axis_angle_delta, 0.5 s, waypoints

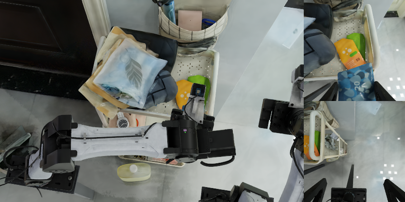R 208 -321 507, 46 1 -89, 1 -100 -1, 94. L 197 -115 410, 65 -5 -76, -6 -100 2, 59. Camera -78 -53 1299, 32 5 -95, 16 -99 0

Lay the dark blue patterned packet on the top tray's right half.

right position: 0.0 0.0 0.0; rotation: 0.47 -0.35 0.81 0.1; gripper: 9.4
left position: 3.1 -0.2 -1.4; rotation: 0.58 0.01 0.82 1.9; gripper: 5.6
